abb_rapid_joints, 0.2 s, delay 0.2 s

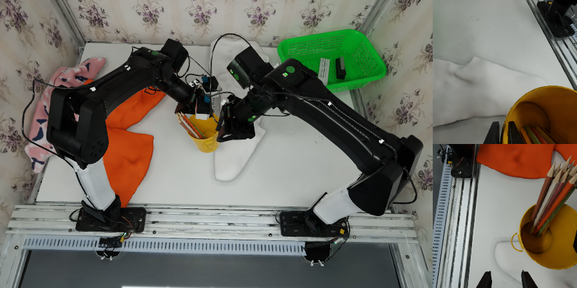R joints 43 89 89 -70 -27 -44, 184 -16 246, -9 54 -84, 100 7 -6, 26. L joints -26 108 87 -57 50 70, 290 19 181, -21 -75 -63, -97 22 5, 6. Camera -150 -3 839, 45 0 -89, 2 -100 1
T_ROB_R: MoveAbsJ [43.3,89.3,88.9,-70.1,-27.1,-43.9], vmax, fine, tool0;
T_ROB_R: g_MoveTo 26.4;
T_ROB_L: MoveAbsJ [-26.0,107.6,87.1,-57.4,50.2,69.6], vmax, fine, tool0;
T_ROB_L: g_MoveTo 6.3;

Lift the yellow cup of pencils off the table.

T_ROB_R: MoveAbsJ [43.8,89.8,89.0,-69.9,-29.1,-45.5], vmax, fine, tool0;
T_ROB_R: g_MoveTo 25.6;
T_ROB_L: MoveAbsJ [-26.4,108.2,88.6,-62.8,54.9,71.4], vmax, fine, tool0;
T_ROB_L: g_MoveTo 0.0;
